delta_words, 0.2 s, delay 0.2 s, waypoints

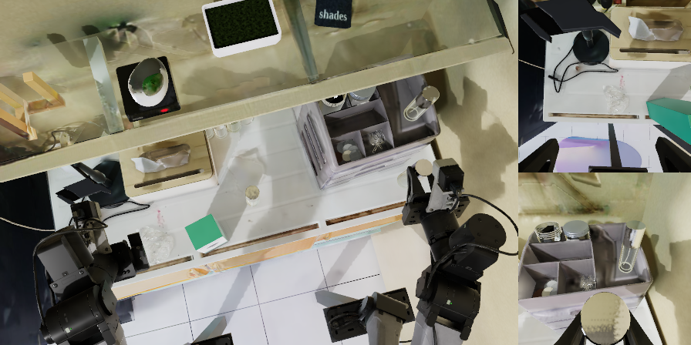R 296 802 181, -12 35 93, 99 -2 13, 31. L -272 837 46, -12 89 43, 96 0 27, 92. Camera 1096, 0 98 22, 100 0 0

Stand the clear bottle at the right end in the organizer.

R right 28 up 60 away 13 tipnear 1 ccw 1 tipleft 1 close 11 L right 0
